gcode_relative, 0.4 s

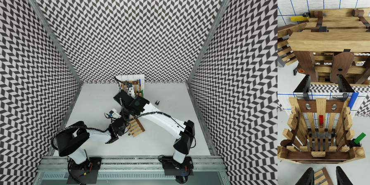R 329 -9 292, 80 2 -60, 6 -100 6, 33. L 326 27 180, 98 -21 -5, 4 -4 100, 39. Camera -113 -59 887, 63 1 -77, 0 -100 -1

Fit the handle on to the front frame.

T1 G91 G1 X-3.9 Y4.2 Z11.0 A1.3 B-0.7 C0.5 S31.5
T2 G91 G1 X-7.3 Y1.9 Z0.5 A0.0 B0.2 C0.3 S38.1
